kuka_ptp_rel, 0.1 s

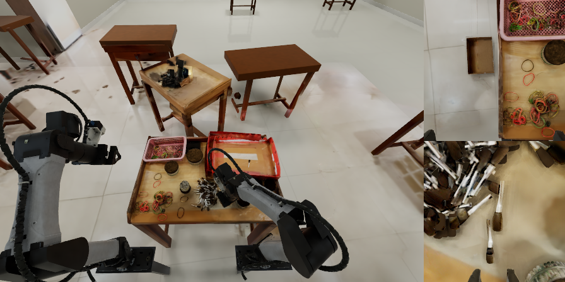R joints 31 79 44 -43 0 0, 220 -138 50, 18 10 -98, 51 -86 0, 22. L joints 13 78 98 -83 6 12, 282 317 304, 47 -1 -88, 0 -100 1, 93. Camera -81 -69 816, 65 -1 -76, -1 -100 0

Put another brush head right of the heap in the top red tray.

R: PTP_REL {A1 0.59, A2 1.24, A3 -0.47, A4 1.90, A5 0.26, A6 1.48}
R: GRIP(21.7)
